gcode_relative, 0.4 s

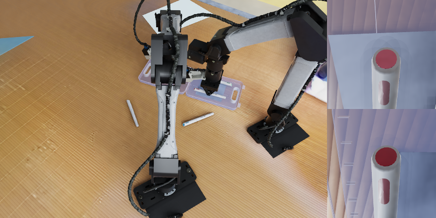R 230 -96 34, -2 -3 -100, 65 -76 1, 11. L 401 -5 47, 1 0 -100, 61 -79 1, 12. Camera -178 332 720, 50 -27 -82, -47 -88 0

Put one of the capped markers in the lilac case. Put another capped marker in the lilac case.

T1 G91 G1 X-0.4 Y0.0 Z-5.4 A-0.1 B-0.1 C0.0 S26.0
T2 G91 G1 X2.2 Y-2.2 Z-17.3 A-0.1 B-0.1 C0.2 S0.0
